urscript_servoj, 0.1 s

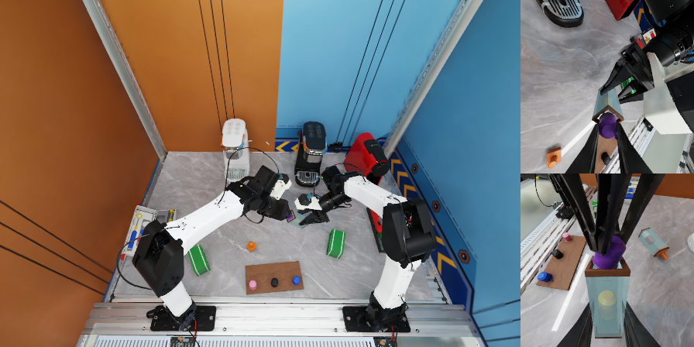R joints 16 108 79 -59 -52 -88, 299 -84 120, -20 76 -61, 97 26 0, 36. L joints -42 96 80 -38 21 -19, 286 -25 178, 17 -62 -76, -54 -71 46, 24. Camera -123 59 877, 64 1 -76, 1 -100 0
servoj([0.2747, 1.8923, 1.3784, -1.0250, -0.9121, -1.5400]) # right
rq_move(159) # right
servoj([-0.7247, 1.6679, 1.3965, -0.6689, 0.3668, -0.3288]) # left
rq_move(191) # left

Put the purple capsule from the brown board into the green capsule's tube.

rq_move(255) # right
servoj([-0.7365, 1.6640, 1.3907, -0.6347, 0.3321, -0.3435]) # left
rq_move(255) # left
